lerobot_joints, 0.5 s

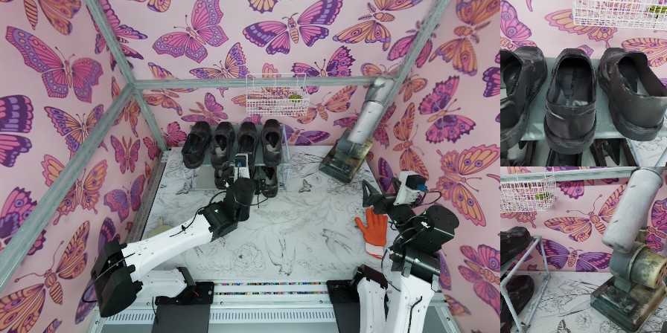R joints -30 25 41 -18 -35 0, 233 -326 351, 99 10 -4, 10 -99 -3, 92. L joints -53 71 53 5 -47 -14, 321 81 318, 98 -9 -16, -8 -99 7, 92. Camera -127 65 868, 64 0 -77, -1 -100 -1
{"right_j1.pos": -29.9, "right_j2.pos": 25.0, "right_j3.pos": 40.7, "right_j4.pos": -18.1, "right_j5.pos": -35.2, "right_j6.pos": 0.2, "right_grip.pos": 100, "left_j1.pos": -53.4, "left_j2.pos": 70.7, "left_j3.pos": 53.4, "left_j4.pos": 4.7, "left_j5.pos": -47.3, "left_j6.pos": -13.6, "left_grip.pos": 99}

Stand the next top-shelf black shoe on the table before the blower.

{"right_j1.pos": -29.9, "right_j2.pos": 25.0, "right_j3.pos": 40.7, "right_j4.pos": -18.1, "right_j5.pos": -35.2, "right_j6.pos": 0.2, "right_grip.pos": 100, "left_j1.pos": -53.2, "left_j2.pos": 73.1, "left_j3.pos": 52.9, "left_j4.pos": 1.5, "left_j5.pos": -48.6, "left_j6.pos": -13.5, "left_grip.pos": 100}
